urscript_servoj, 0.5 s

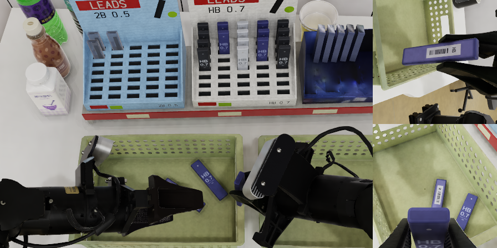R joints 43 77 -58 37 32 -50, 230 8 218, 27 73 -62, 93 -36 -2, 19. L joints -15 56 -43 -64 61 8, 187 93 248, 22 -86 -46, -6 -48 87, 98. Camera -3 -3 879, 44 14 -89, 10 -99 -10
servoj([0.7463, 1.3374, -1.0163, 0.6490, 0.5643, -0.8680]) # right
rq_move(206) # right
servoj([-0.2600, 0.9794, -0.7569, -1.1112, 1.0719, 0.1369]) # left
rq_move(3) # left

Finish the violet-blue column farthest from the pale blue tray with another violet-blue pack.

servoj([0.8453, 1.3152, -1.0516, -0.0879, 0.3935, 0.0176]) # right
rq_move(236) # right
servoj([-0.3782, 0.9844, -0.7836, -0.7967, 1.0687, -0.1055]) # left
rq_move(0) # left
